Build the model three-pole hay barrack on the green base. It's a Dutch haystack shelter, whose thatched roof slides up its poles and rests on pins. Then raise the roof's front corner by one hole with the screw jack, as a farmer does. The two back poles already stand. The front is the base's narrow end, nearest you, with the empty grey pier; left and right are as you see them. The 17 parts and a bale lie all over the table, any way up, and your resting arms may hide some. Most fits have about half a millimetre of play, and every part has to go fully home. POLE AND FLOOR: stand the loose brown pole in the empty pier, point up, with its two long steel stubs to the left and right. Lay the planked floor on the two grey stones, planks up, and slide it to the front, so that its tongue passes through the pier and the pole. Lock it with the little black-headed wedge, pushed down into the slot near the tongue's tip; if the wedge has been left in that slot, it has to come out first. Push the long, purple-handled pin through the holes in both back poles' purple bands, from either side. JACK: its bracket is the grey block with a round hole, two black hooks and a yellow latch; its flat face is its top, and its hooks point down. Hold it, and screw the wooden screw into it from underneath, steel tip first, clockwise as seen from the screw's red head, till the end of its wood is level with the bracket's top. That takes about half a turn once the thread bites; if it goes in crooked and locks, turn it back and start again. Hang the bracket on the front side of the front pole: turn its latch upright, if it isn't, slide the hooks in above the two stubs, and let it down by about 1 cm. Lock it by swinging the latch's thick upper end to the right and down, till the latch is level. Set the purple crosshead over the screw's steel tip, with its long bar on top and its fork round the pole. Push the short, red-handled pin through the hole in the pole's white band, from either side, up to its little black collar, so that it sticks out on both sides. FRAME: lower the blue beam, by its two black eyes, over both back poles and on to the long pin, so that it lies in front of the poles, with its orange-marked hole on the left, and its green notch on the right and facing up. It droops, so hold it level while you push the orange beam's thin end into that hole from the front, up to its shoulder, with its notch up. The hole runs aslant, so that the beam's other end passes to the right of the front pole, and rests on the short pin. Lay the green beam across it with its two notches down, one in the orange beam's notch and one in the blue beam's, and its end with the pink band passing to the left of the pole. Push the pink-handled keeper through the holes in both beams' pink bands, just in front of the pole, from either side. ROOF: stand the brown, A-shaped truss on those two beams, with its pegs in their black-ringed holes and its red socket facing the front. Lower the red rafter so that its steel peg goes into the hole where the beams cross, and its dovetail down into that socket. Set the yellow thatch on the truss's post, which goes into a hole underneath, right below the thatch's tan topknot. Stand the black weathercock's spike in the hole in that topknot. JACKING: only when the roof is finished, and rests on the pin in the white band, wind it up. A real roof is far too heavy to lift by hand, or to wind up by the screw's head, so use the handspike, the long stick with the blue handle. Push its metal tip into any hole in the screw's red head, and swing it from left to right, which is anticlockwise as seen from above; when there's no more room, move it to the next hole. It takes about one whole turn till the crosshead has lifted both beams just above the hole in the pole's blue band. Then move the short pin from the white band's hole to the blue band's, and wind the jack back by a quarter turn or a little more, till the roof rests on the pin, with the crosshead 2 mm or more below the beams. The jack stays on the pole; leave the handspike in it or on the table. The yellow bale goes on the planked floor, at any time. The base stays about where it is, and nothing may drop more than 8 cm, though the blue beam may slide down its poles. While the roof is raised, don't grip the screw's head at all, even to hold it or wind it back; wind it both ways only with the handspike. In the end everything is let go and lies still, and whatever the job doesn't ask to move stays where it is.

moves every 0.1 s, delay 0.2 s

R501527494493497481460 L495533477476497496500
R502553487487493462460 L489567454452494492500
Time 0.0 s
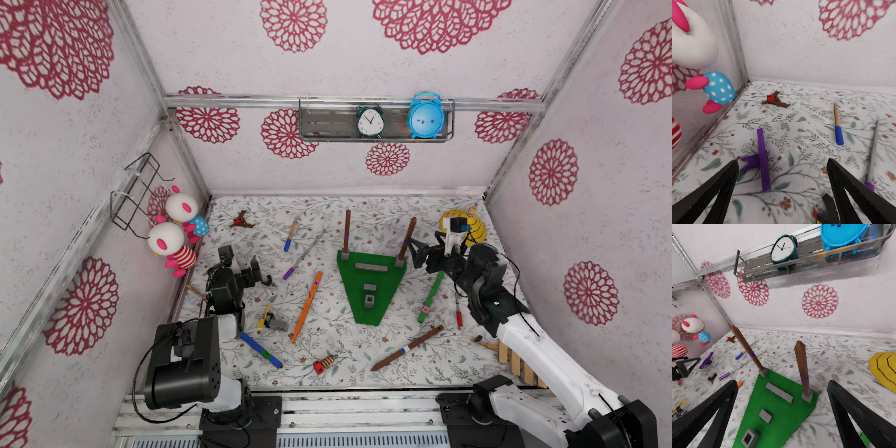C552 R558659368458522588590522537092 L428700373487532594599496515092

R497563480484487452463 L483558434441491488500
R493559475484481450483 L476537423440487487500
R496546471486477452491 L479503417449487488500
R500539469488475454500 L484482413456487489500
R505535467488473455500 L484466416465486491500
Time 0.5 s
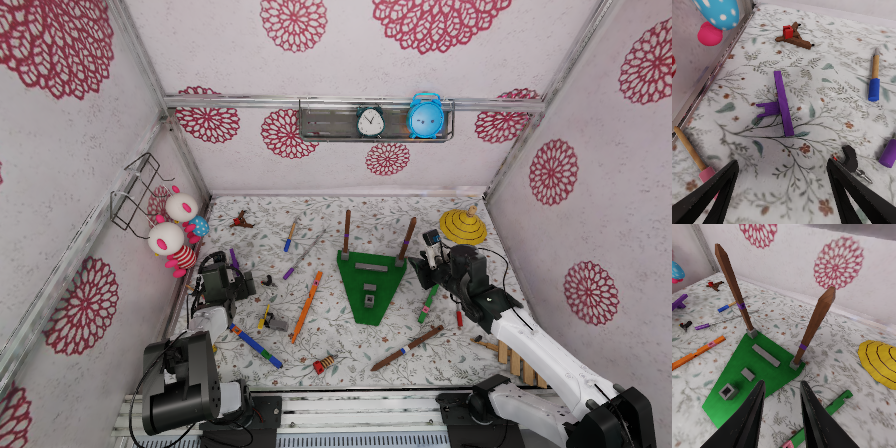C552 R556678361462553576586491549036 L421712360485573567596496526092

R508534466488472456500 L484458422471486492500
R511534465487472458500 L482452431480485495500
R512534464487471459500 L482446439487485497500
R514537460486469459500 L488450448493487499500
R515539458484466460500 L492455457497489500500
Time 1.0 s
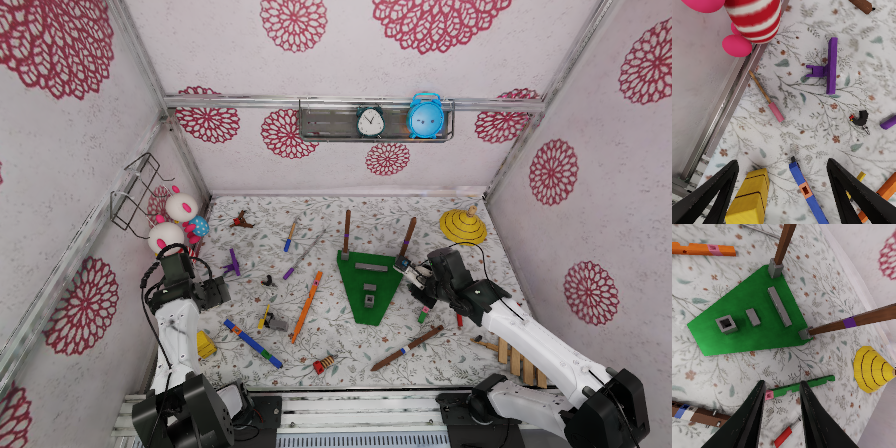C552 R557692349475580555552463577035 L411695337482590539588497547092

R520536456483465461500 L499469466497493500500
R525533455481465462500 L501478473497495500500
R529528455481465465500 L501483482498497501500
R531526455480466466500 L498484487500497502500
R530521459481470470500 L498486491
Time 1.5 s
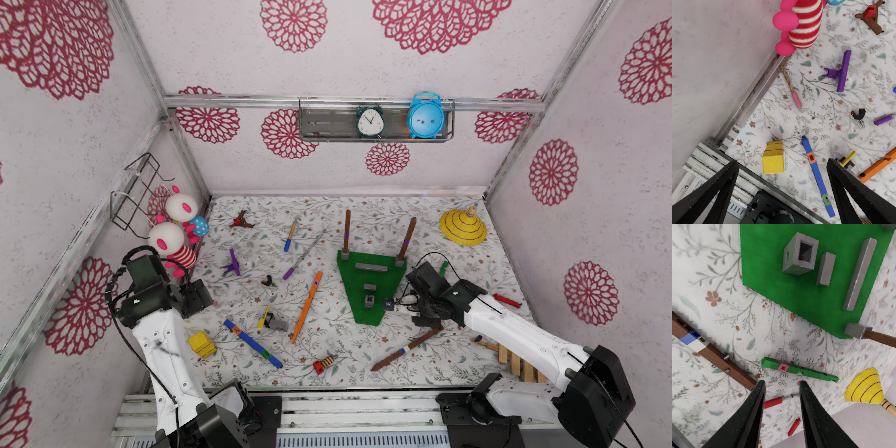C552 R562706334496594533498467594035 L407680326477591535582498558092

R527517463482474474500 L498488493
R523511471485480480500 L499490494
R520508476487485484500 L498491495
R516505482490490488500 L498491495
R512505484492493491500 L498492496
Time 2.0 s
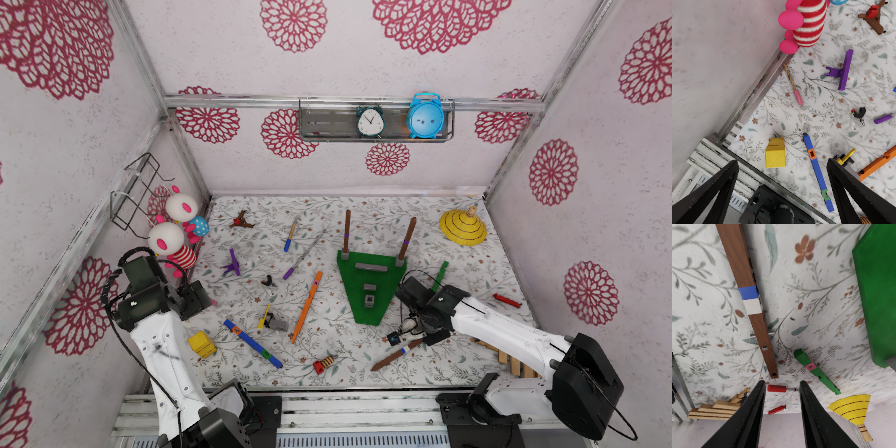C552 R569712324515597519460488591035 L407679324476591535581498559092

R511504487493495492500 L499495497
R510503488494497493500 L500498498
R510502489495498494500
R510501489495498494500
R510501490495498494500
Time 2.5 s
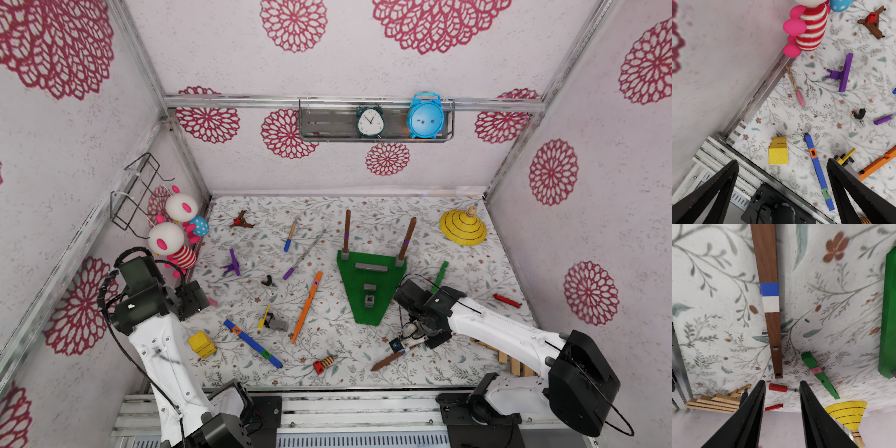C552 R570713322518597517454493589035 L407677323474590535580499560092

R510501490495498494500
R509501491496499495500
R506501493497499497500
R504500496
R501500498
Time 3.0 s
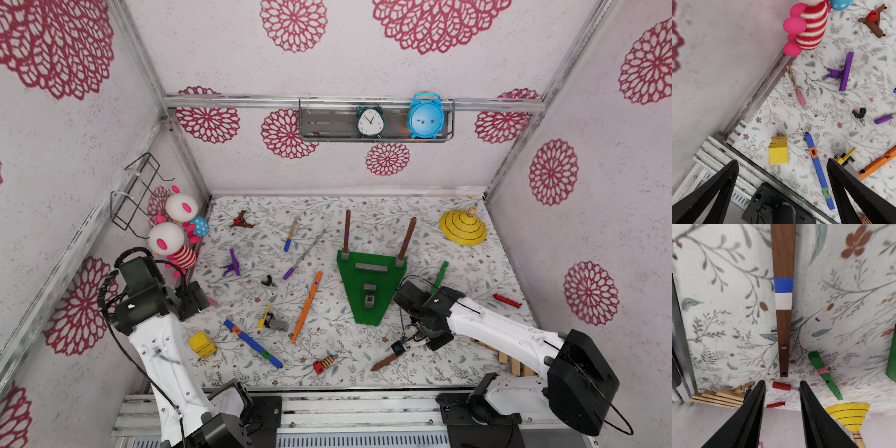C552 R572713320522597514453498588035 L407677323475590535580500560092

hold
hold
hold
R492513509503499503500
R486525518505498506500
R491531516504498505500
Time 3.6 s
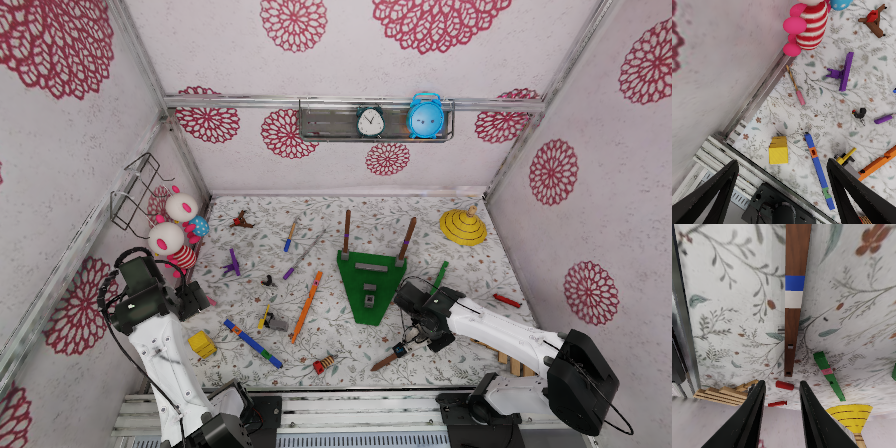C552 R573713319523596513453500588035 L407677323475590535580500560092

R496528513503499504500
R497518511503500504500
R497512510503501504500
R498509508502501503500
R501508504501502501500
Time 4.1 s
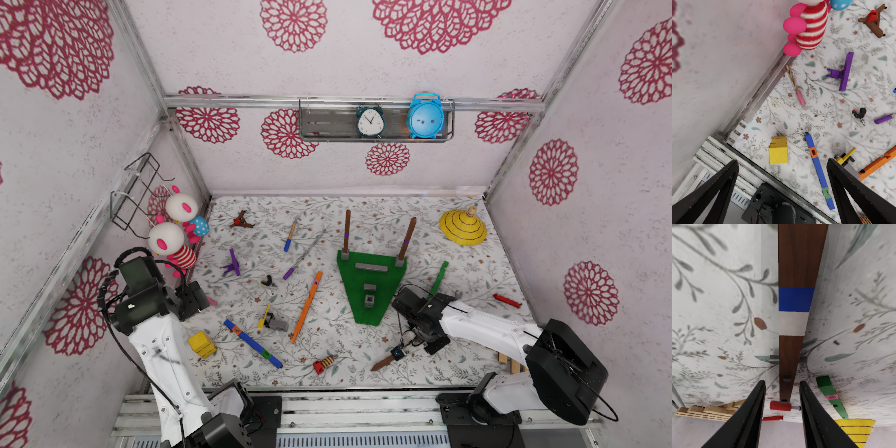C552 R573723321522597513450499587035 L407677323474590535580500560092

R501506503
R500504503
R499502504
R498502504
R499501504
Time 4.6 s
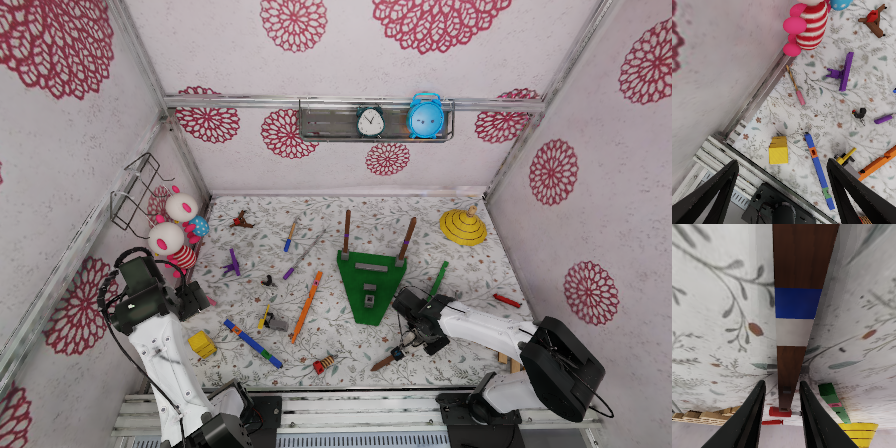C552 R573725321522597513451499587035 L407677323474590535580500560092

R499501503
hold
hold
R500500500500500501464
R500499500500500501464
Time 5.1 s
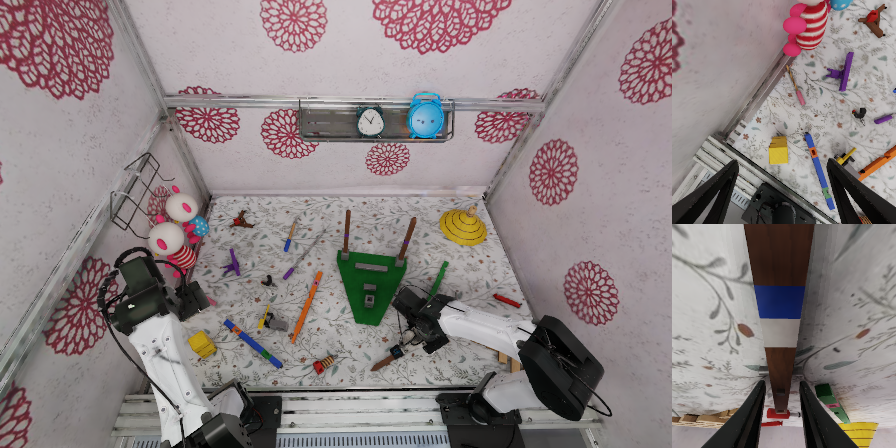C552 R573726322521597514451498587035 L407677323474590535580500560092

R500499499499500500486
R500499499499500500486
R500499499499500500486
hold
hold
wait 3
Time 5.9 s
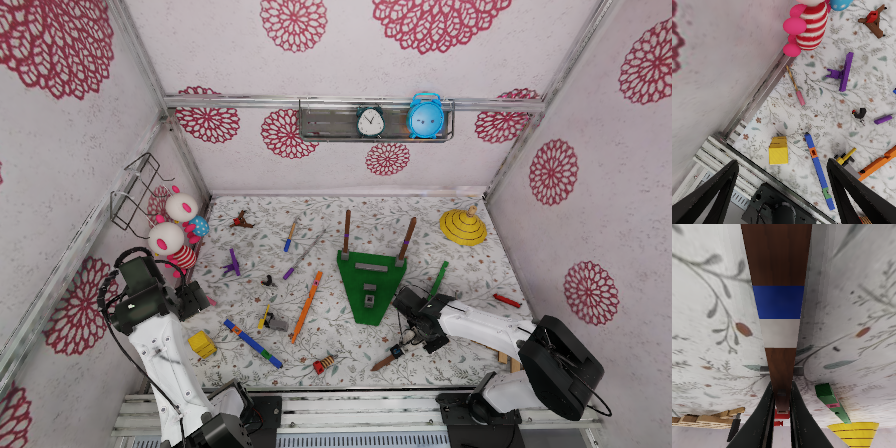C552 R573726322521597514452498588014 L407677323474590535580500560092

hold
hold
R500482508506507500490
R501465514512515500490
R491456528524523506490
R484454537534528511490
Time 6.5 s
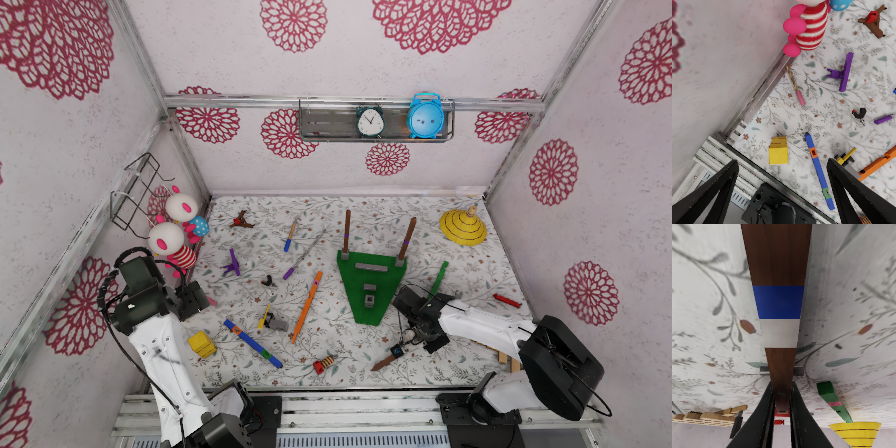C552 R573724323522596514454498589014 L407677323474590535580500560092

R480461537537532516490
R476465538539533519490
R471463538540534525490
R468459538541534530490
R466452537541534536490
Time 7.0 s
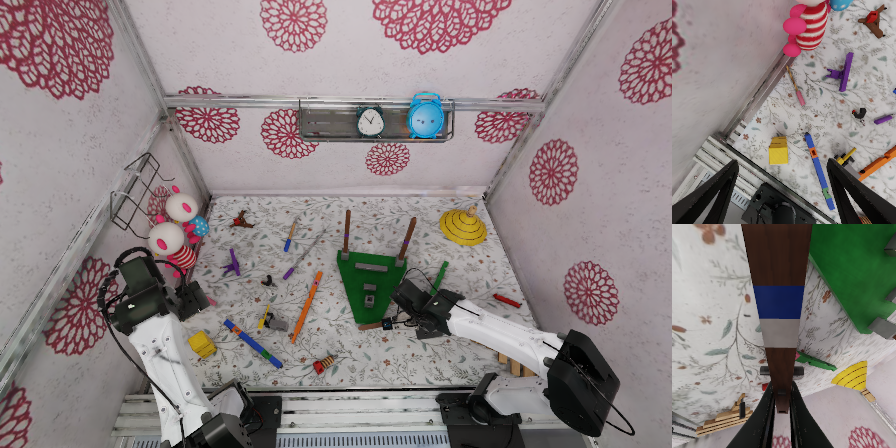C552 R567711333520590540487462592014 L407677323474590535580500560092

R466447536541534541490
R466447533540534544490
R466448530540534547490
R466453527538534548490
R467457524537534550490
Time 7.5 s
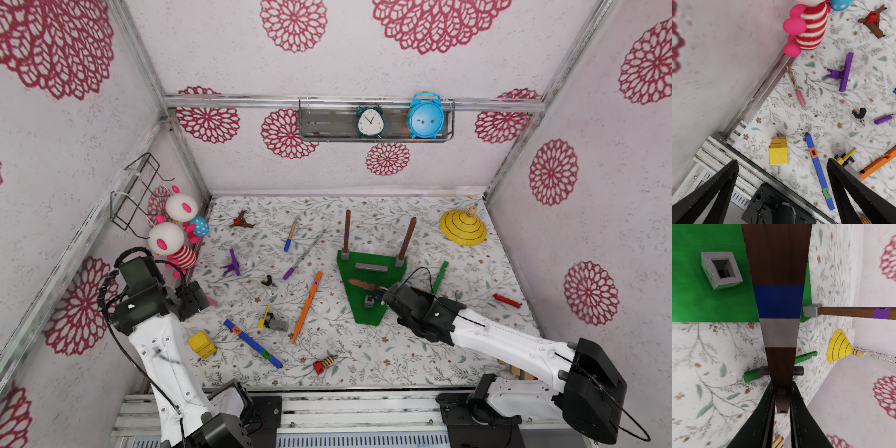C552 R556700342511573568537434565014 L407677323474590535580500560092

R467465522536534551490
R466471521534533551490
R466475517533531553490
R466475514533529555490
R465474509532525555490
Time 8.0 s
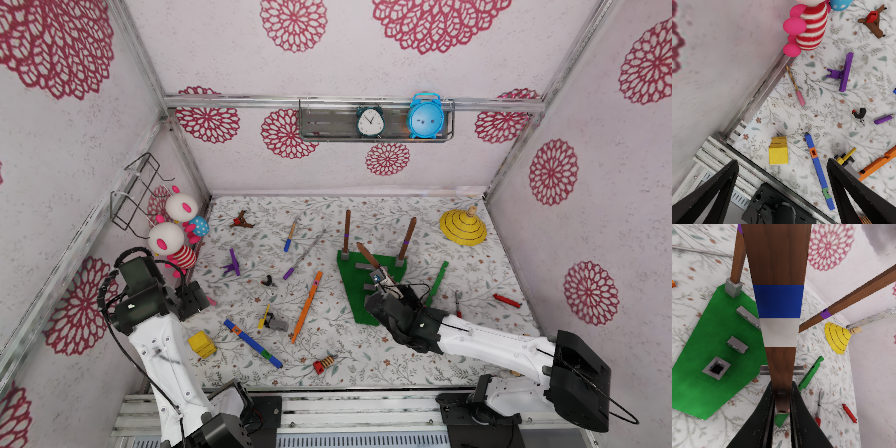C552 R544694349509550586583448521014 L407677323474590535580500560092

R464476504531521554490
R471487500525515545490
R477497498520510536490
R489505499514507525490
R499511498510506516490
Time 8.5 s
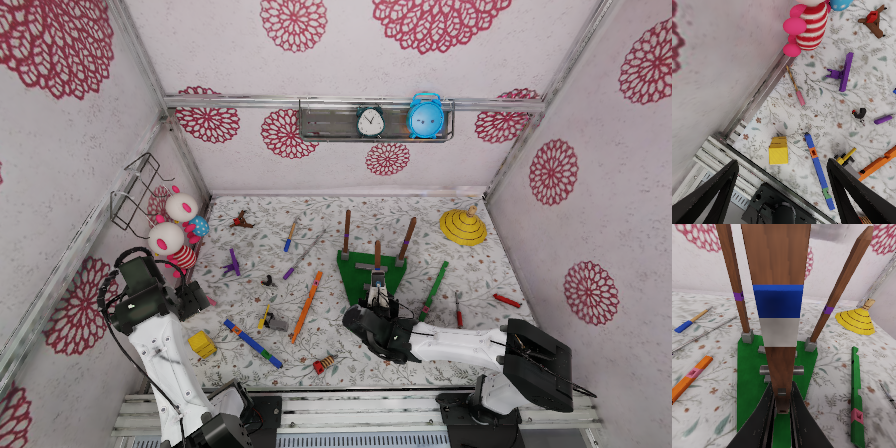C552 R531693350510531594599493492014 L407677323474590535580500560092

R503510498508504510490
R504508497507503507490
R502502498506503506490
R500496499506503506490
R499493499506503506490
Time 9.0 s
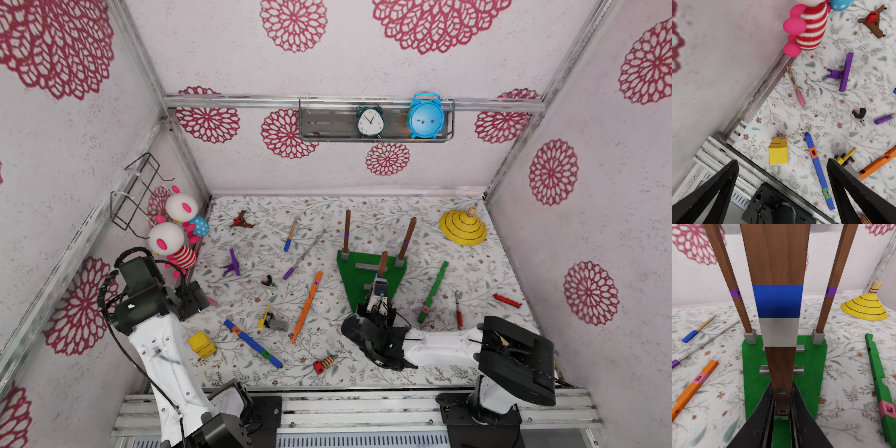C552 R531700350510528595599503489014 L407677323474590535580500560092

R499493499506502505490
R499493499506502505490
R500493499505502505490
R500495499504502503490
R501497499503502502490
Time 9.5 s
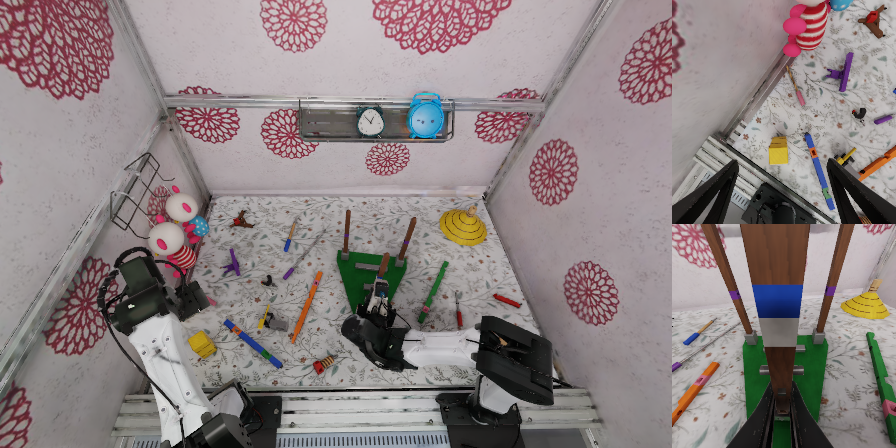C552 R530700350510526596599506488014 L407677323474590535580500560092

R501498499
hold
hold
hold
hold
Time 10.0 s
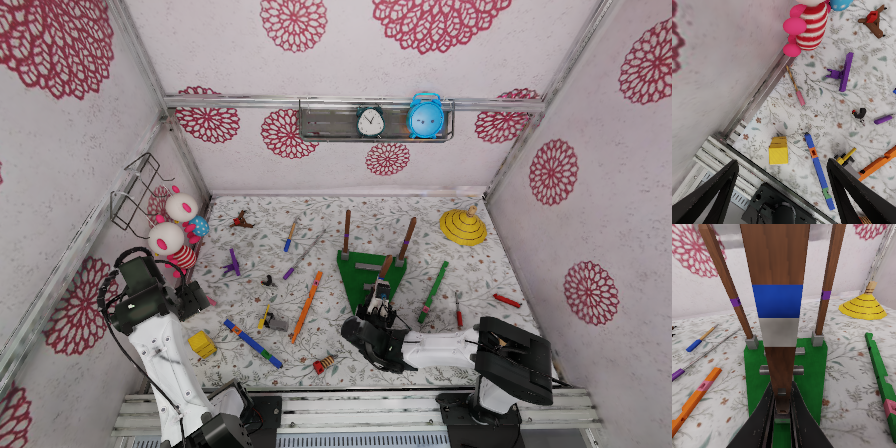C552 R530699349511523597599509486014 L407677323474590535580500560092

R498501501499500498490
R496502502499502497490
R496502502499501497490
R496499502
R498496501
R498496501
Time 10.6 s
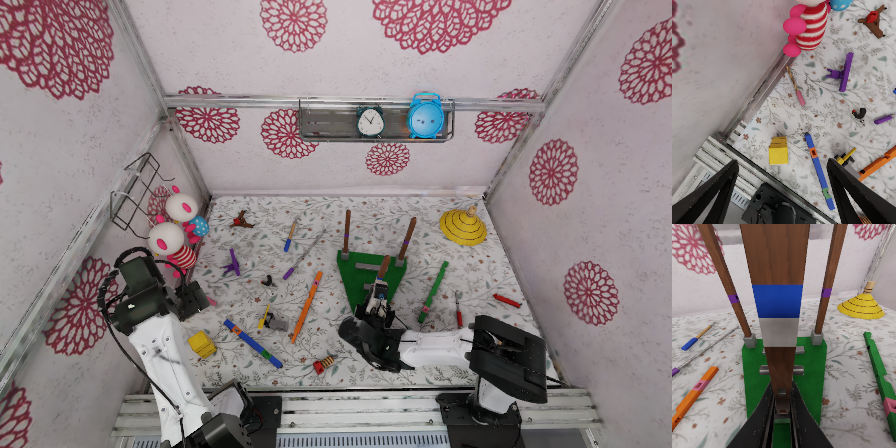C552 R530700350513524596599507485014 L407677323474590535580500560092

R497496501
R497496501
R497496501
R498496501
hold
hold
